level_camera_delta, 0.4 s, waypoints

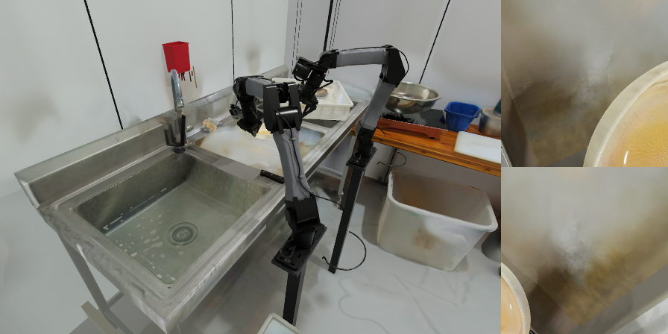R 205 450 1122, -36 93 12, 93 34 12, 61. L 16 501 1021, 15 92 36, 67 -36 65, 6. Camera 707, 0 55 84, 100 0 0

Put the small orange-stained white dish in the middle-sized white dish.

R482516501503502500501 L533500536501497504494
